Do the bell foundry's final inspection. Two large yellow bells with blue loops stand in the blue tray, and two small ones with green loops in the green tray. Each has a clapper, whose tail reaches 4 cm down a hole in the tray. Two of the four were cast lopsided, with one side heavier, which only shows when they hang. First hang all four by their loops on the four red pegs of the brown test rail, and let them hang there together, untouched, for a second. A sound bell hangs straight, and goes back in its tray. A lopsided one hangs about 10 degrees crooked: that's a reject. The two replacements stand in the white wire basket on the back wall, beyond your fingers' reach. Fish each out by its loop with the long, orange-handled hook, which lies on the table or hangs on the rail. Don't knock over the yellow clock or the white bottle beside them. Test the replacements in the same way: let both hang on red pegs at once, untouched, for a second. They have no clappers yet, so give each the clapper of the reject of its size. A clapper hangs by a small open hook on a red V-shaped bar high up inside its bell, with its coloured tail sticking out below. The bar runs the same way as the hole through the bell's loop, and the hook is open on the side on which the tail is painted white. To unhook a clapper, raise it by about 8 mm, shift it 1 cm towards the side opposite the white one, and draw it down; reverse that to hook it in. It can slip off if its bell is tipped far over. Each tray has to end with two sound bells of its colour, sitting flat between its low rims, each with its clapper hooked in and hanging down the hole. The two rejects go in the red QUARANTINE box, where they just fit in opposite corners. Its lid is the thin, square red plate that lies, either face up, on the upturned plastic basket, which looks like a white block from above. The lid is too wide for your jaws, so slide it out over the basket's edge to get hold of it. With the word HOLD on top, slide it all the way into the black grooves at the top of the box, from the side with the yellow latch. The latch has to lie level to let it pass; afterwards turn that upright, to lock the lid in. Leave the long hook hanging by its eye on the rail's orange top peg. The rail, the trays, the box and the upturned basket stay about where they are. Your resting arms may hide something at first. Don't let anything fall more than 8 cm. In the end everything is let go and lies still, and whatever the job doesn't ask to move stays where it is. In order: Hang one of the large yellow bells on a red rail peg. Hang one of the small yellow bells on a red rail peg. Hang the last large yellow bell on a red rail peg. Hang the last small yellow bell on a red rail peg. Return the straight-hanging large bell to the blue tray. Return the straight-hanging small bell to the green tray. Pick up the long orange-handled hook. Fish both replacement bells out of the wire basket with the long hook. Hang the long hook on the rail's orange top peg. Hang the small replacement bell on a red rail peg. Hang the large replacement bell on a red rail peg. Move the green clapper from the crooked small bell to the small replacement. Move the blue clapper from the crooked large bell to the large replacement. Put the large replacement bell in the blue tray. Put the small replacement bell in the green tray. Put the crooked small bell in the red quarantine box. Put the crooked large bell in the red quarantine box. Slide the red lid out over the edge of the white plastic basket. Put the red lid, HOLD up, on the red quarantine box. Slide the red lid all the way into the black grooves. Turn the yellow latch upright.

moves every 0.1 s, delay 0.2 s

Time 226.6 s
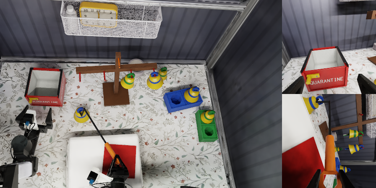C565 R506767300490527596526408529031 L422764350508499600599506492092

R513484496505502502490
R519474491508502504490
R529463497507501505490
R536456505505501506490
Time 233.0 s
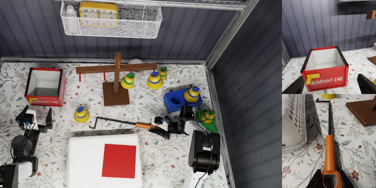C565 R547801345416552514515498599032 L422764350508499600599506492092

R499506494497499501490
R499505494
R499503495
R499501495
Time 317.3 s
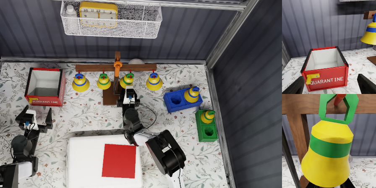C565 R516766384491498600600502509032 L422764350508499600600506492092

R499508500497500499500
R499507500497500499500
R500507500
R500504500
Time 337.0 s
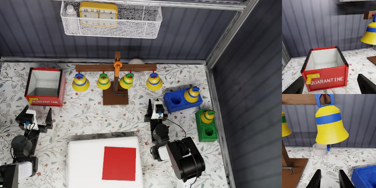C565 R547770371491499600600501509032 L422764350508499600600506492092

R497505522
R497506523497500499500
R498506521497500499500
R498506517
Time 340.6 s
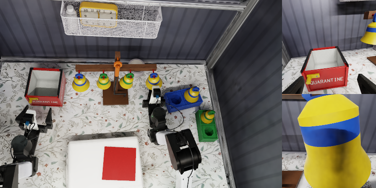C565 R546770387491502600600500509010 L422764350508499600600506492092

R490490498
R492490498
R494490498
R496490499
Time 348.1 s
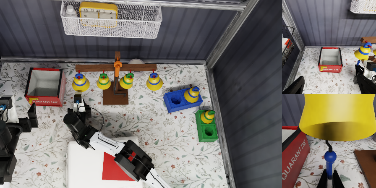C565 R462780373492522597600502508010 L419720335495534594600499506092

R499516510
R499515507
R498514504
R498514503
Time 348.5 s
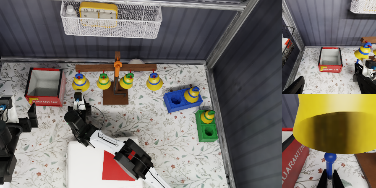C565 R462781376492521597600502508010 L419720335495534594600499506092

R498514502
R498515502
R499514502
R500509501
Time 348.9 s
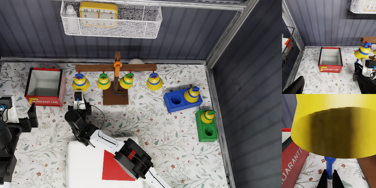C565 R462782376491521597600502508010 L419720335495534594600499506092

R500502501
R500497501
R500497500
R500497500
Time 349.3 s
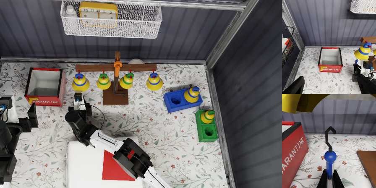C565 R462785377491523597600501509010 L419720335495534594600499506092

R500498500
R500498500
R500498500
R500498500
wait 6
R498490499503500500491
R495482499504499501491
R497474502507500501491
R500467506510501501491
R501463508512501501491
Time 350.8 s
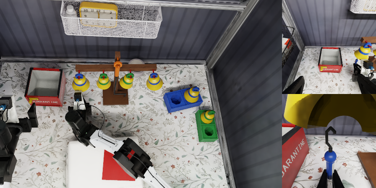C565 R461783377490520597599501510010 L419720335495534594600499506092

R502462508513501502491
R502466507513502501491
R503470507512502501491
R503480505509502501491
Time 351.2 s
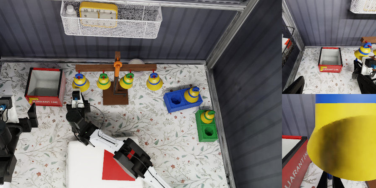C565 R460774379489509599599501511010 L419720335495534594600499506092

R503492503505502500491
R503503501
R502506501
R502506501
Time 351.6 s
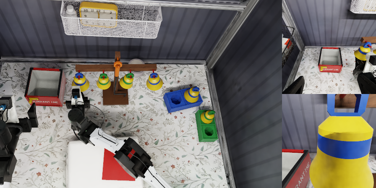C565 R460767380489501599599502511010 L419720335495534594600499506092

R502506501
R502506501
R501505501
R501504500
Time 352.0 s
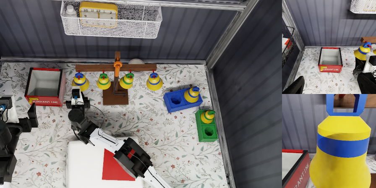C565 R460767380490501600599502510010 L419720335495534594600499506092

R500503500
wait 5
R503501500
R506501500
R507502500
R509501500
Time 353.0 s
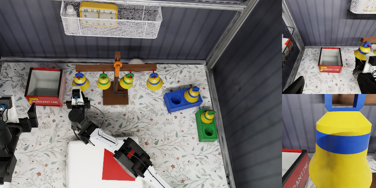C565 R461768380491501600600502509010 L419720335495534594600499506092

R509496499
R507492499
R504486498502498502491
R501480498502498503491
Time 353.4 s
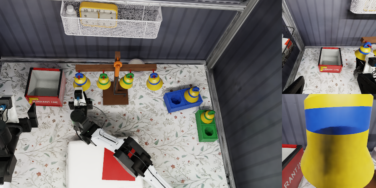C565 R464774381492504600600499508010 L419720335495534594600499506092

R500479498502498503491
R499478498502498503491
R499478498502498503491
R499479498502498503491
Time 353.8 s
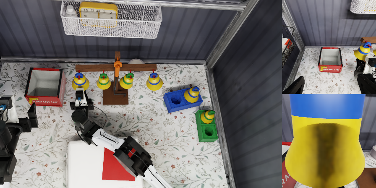C565 R465774381492504600600499508010 L419720335495534594600499506092

R499483499502499502491
R499490499
hold
R500503500
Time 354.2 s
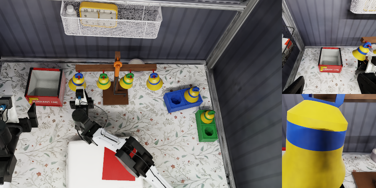C565 R465768381491501600600501509010 L419720335495534594600499506092

R500504500
R500504500
R500503500
R500504500
R500504500
R500503500
R500503500
R500503500
R500503500
R500503500
R500503500
R500503500
R500503500
R500503500
R500503500
R502505501
R504507501
R505508500
R503508500
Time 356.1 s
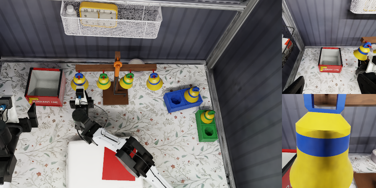C565 R465768381491501600600501509010 L419720335495534594600499506092

R502505501
R500503501
R500506500
R500507500
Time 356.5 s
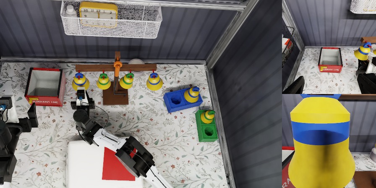C565 R466770381491502600600501509010 L419720335495534594600499506092

R500507500
R499507501
R499507501
R499507501
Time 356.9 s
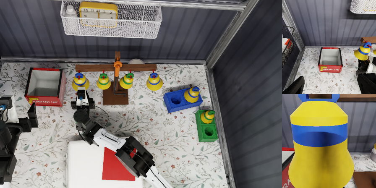C565 R466770381491501600600501509010 L419720335495534594600499506092

R499508501
R499507501
R500506501
R500503501
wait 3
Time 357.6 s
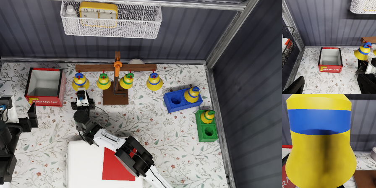C565 R466772381491502600600501509010 L419720335495534594600499506092

hold
R499503500
R499507500
R496506499
R492504497500499501491
R490498498
R490494498
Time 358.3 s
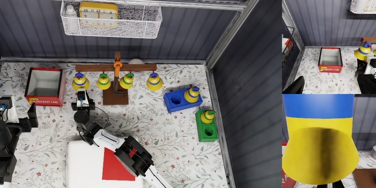C565 R466775381491502600600500509010 L419720335495534594600499506092

R489495497
R489499496
R488503495
R488505496
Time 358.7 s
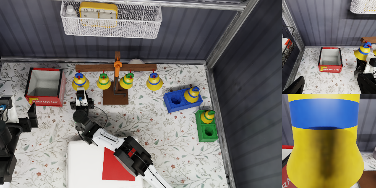C565 R464772381491500600600502509010 L419720335495534594600499506092

R491504496
R494503496
R496499496
R497494497
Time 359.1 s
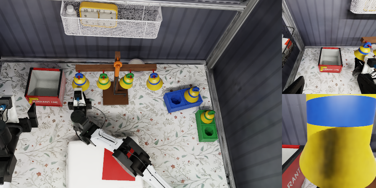C565 R461773381490501599599502510010 L419720335495534594600499506092

R497490497
R497486497
R497481496
R497477496
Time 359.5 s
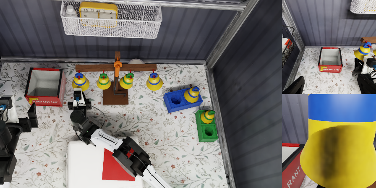C565 R461774381490502599599500510010 L419720335495534594600499506092

R497476496
R498475496
R498474496502501503491
R498473496502501503491
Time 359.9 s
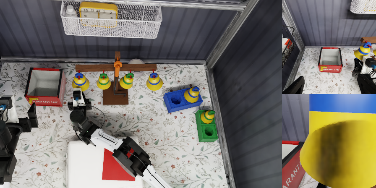C565 R461775381490504599599499510010 L419720335495534594600499506092

R498473496502501503491
R498473496502501503491
R498474497502501503491
R499477498502501503491
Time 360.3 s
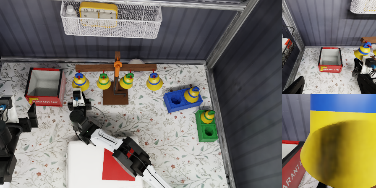C565 R461774381490504599599498510010 L419720335495534594600499506092

R501485500
R502497500
R501506500
R501506501
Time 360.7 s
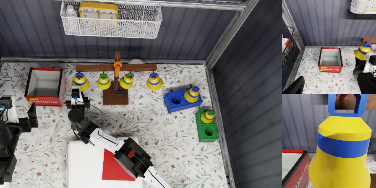C565 R460767380490501600600501510010 L419720335495534594600499506092

R501505501
R500505501
R500505500
R500505500
R500505501
R500505501
R500505500
R500504500
R500504500
R500504501
R500504500
R500504500
R500504500
R502504502
R504504503
R505504503
R504504502
R504504501
R504504501
R505504501
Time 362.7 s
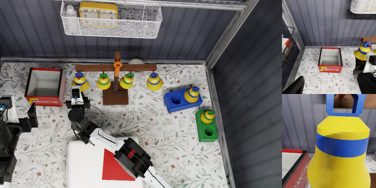C565 R461767380491501600600501509010 L419720335495534594600499506092

R504503501
R504503500
R504501500
R504501500
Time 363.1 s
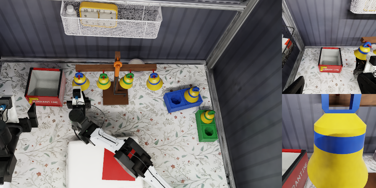C565 R461768380491501600600502509010 L419720335495534594600499506092

R504499501
R504496501
R503496500
R503496500
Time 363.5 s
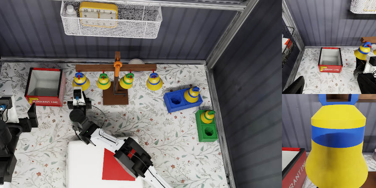C565 R462769380491502600600501509010 L419720335495534594600499506092

R503494500
R504493500
R504491501
R502487500
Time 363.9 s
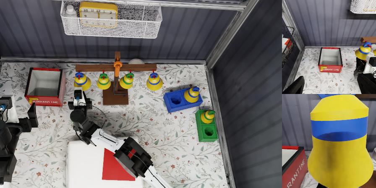C565 R463771380492503600600500508010 L419720335495534594600499506092

R501485500
R500484500
R500484500
R500485500
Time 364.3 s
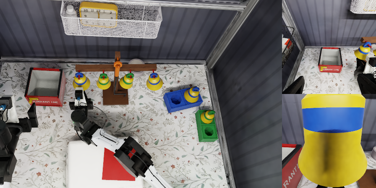C565 R464772381492503600600499508010 L419720335495534594600499506092

R501487500
R501492500
hold
R500505500
